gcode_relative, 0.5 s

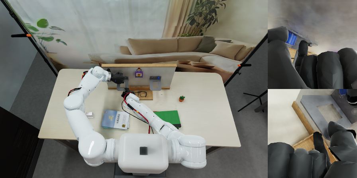R 538 119 152, 95 31 0, 1 -1 100, 22, tips -5 -138 188, -3 -165 188, -20 -127 109, -5 -129 101, 11 -124 92. L 623 173 205, 60 0 -80, 0 -100 0, 26, tips -24 120 189, -26 154 184, -34 122 110, -15 126 104, -3 128 97. Camera -146 24 1277, 52 2 -85, 1 -100 -2

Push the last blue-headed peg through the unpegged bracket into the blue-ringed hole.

T1 G91 G1 X-1.0 Y0.4 Z0.0 A0.0 B0.0 C0.0 S26.6
T2 G91 G1 X0.2 Y-0.3 Z0.6 A0.0 B0.0 C0.0 S30.2
